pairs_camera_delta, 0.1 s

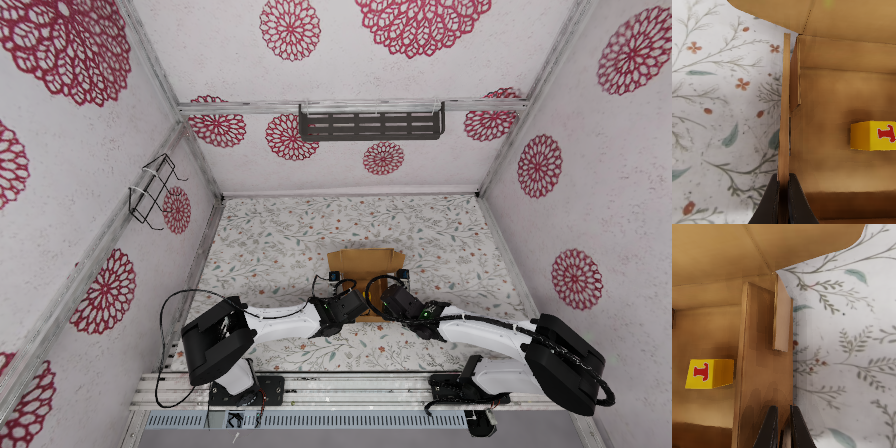R 174 249 877, -14 5 99, 98 12 14, 10. L 14 256 876, 14 5 99, 99 -8 -13, 8. Camera 891, -2 -63 -78

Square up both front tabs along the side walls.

R: position x=-4 y=+0 z=-4 rotation rx=-0.6 ry=+0.2 rz=-0.3 grip=-1 | L: position x=-3 y=+2 z=+1 rotation rx=-0.2 ry=-0.6 rz=+0.3 grip=-4
